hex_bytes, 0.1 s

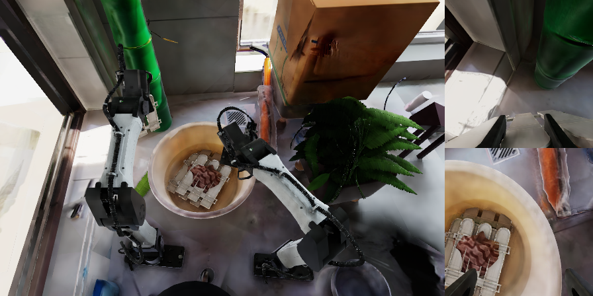R 78 742 439, 7 85 52, 97 7 -24, 89. L -295 651 585, -40 67 62, 86 4 51, 38. Camera 961, 1 84 54, 100 -1 0

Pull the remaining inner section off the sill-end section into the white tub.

7F789576E86883978E00B8638397807C47D886CBD2
